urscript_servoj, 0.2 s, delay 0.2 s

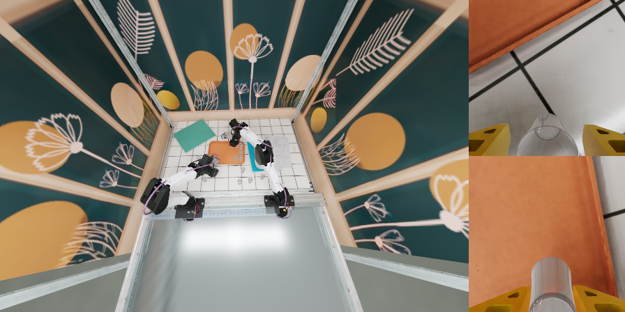R joints 32 145 135 -64 -14 -42, 457 3 54, 11 33 -94, 96 -27 1, 25. L joints -34 72 34 -25 0 0, 230 149 49, 38 -26 -89, -56 -83 0, 46. Camera -167 -11 946, 49 0 -87, -3 -100 -2
servoj([0.5652, 2.5332, 2.3566, -1.1242, -0.2413, -0.7397]) # right
rq_move(187) # right
servoj([-0.5908, 1.2591, 0.5962, -0.4320, 0.0039, -0.0039]) # left
rq_move(129) # left

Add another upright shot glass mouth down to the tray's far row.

servoj([0.5652, 2.5335, 2.3565, -1.1190, -0.2413, -0.7413]) # right
rq_move(224) # right
servoj([-0.5854, 1.2610, 0.5955, -0.4421, 0.0105, -0.0027]) # left
rq_move(130) # left
